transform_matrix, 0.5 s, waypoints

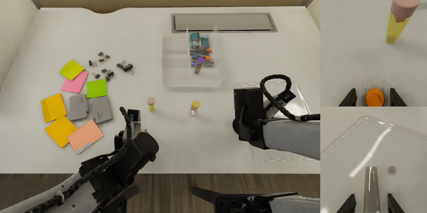R 291 -322 29, 44 -70 -57, -84 -54 1, 45. L 223 103 26, 72 -6 -69, -10 -100 -2, 46. Camera 82 27 541, 41 1 -91, 0 -100 -1
right matrix: 0.314 -0.844 0.435 0.291 -0.477 -0.537 -0.696 -0.322 0.821 0.011 -0.571 0.029; gripper: 0.045
left matrix: 0.685 -0.096 0.722 0.223 -0.077 -0.995 -0.059 0.103 0.725 -0.015 -0.689 0.026; gripper: 0.046

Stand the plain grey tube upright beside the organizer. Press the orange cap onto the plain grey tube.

right matrix: 0.326 -0.839 0.437 0.292 -0.483 -0.545 -0.686 -0.324 0.813 0.013 -0.582 0.024
left matrix: 0.697 -0.114 0.708 0.222 -0.085 -0.993 -0.076 0.101 0.712 -0.007 -0.702 0.022
